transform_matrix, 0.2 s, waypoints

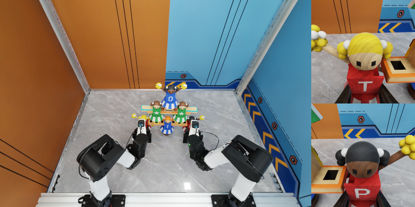R 363 -141 84, 97 -5 -24, -5 -100 0, 40. L 369 130 85, 97 -6 -25, -6 -100 1, 40. Camera -122 63 883, 64 0 -77, 0 -100 0
right matrix: 0.244 -0.050 0.968 0.363 -0.012 -0.999 -0.049 -0.141 0.970 0.001 -0.245 0.084; gripper: 0.040
left matrix: 0.250 -0.064 0.966 0.369 -0.009 -0.998 -0.064 0.130 0.968 0.007 -0.250 0.085; gripper: 0.040

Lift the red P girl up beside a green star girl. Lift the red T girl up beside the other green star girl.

right matrix: 0.232 -0.019 0.972 0.363 -0.012 -1.000 -0.017 -0.142 0.973 -0.008 -0.232 0.088; gripper: 0.000
left matrix: 0.250 -0.064 0.966 0.370 -0.008 -0.998 -0.064 0.133 0.968 0.008 -0.250 0.088; gripper: 0.000
